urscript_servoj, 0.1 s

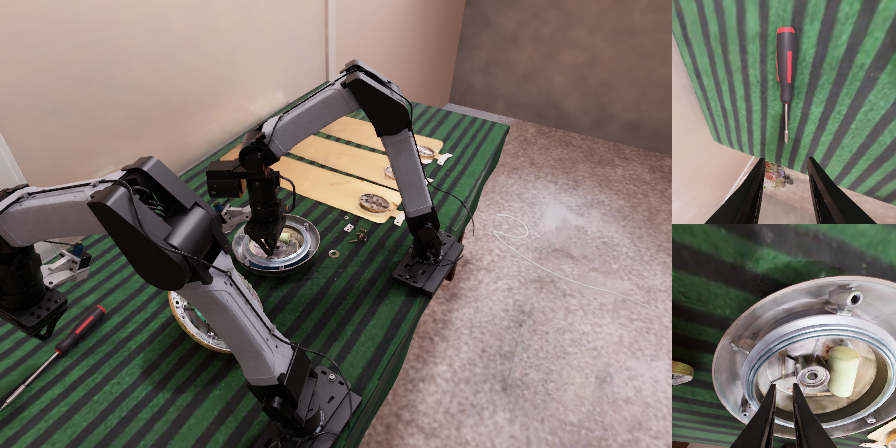R joints 35 110 77 -58 0 12, 285 -34 51, -1 0 -100, 38 -93 0, 19. L joints 20 113 96 -56 0 99, 418 386 123, 27 10 -96, -94 -18 -29, 45. Camera -240 488 700, 43 -65 -63, -83 -56 0
servoj([0.6059, 1.9169, 1.3489, -1.0140, 0.0016, 0.2132]) # right
rq_move(204) # right
servoj([0.3551, 1.9769, 1.6817, -0.9821, 0.0060, 1.7306]) # left
rq_move(132) # left

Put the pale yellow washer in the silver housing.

servoj([0.5679, 1.6947, 1.2196, -1.1064, 0.0027, 0.1047]) # right
rq_move(175) # right
